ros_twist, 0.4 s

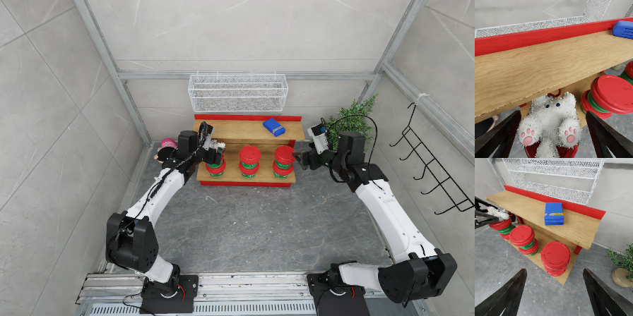R 386 -191 323, 76 48 -44, 53 -85 -1, 81. L 459 154 266, 79 -42 -45, -47 -89 0, 94. Camera -118 64 879, 64 -1 -77, -1 -100 0

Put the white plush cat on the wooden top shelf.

right_twist: {linear: {x: 0.000, y: 0.000, z: 0.000}, angular: {x: 0.00, y: 0.00, z: 0.00}}
right_gripper: {position: 0.080}
left_twist: {linear: {x: -0.001, y: 0.000, z: -0.002}, angular: {x: 0.00, y: 0.00, z: 0.00}}
left_gripper: {position: 0.094}
